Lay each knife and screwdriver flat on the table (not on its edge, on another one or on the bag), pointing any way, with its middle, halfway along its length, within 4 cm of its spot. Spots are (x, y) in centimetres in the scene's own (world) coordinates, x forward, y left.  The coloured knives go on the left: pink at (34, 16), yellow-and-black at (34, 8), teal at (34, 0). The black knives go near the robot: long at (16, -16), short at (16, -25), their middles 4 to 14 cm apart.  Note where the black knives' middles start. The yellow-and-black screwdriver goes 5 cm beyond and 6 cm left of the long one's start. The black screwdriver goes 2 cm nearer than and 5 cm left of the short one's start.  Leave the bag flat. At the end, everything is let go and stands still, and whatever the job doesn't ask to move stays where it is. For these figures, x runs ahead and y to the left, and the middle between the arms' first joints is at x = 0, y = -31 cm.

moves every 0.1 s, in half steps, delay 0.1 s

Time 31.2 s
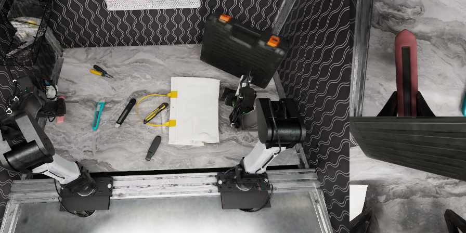C562 R567706391506543590598516486095 L372704359490593535598503520025

L490568509504514492490
L503576512506512492490
L510580507504510492490
L508564504504508492490
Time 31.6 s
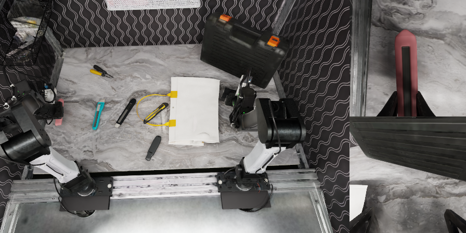C562 R567706391506543590598516486095 L368712359492593535599502517025

L506546508506506494490
L506530506508506494490
L508524504506504494490
L512524499504504492490
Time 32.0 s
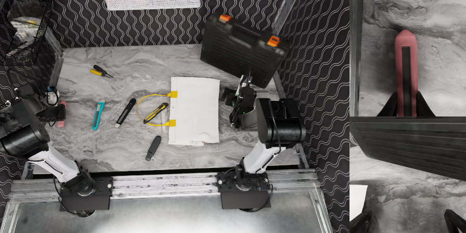C562 R567706391506543590598516486095 L368716360492593536599503516025

L512524497502504492490
L514524495501504490490
L514524495501504490490
L512520495500504492516
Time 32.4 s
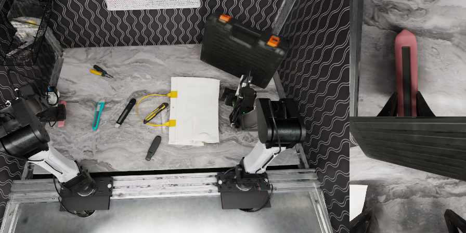C562 R567706391506543590598516486095 L368717360492593537599502516025

L508514496500504494516
L504504500502502498512
hold
hold
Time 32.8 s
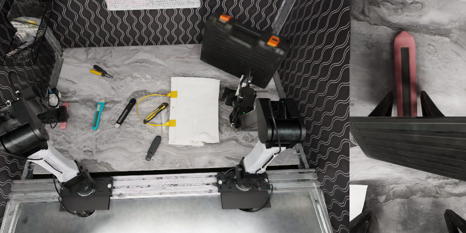C562 R567706391506543590598516486095 L369719360495593538599499514039

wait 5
L500480498
L500460498
L502432500
L500402506502502502500
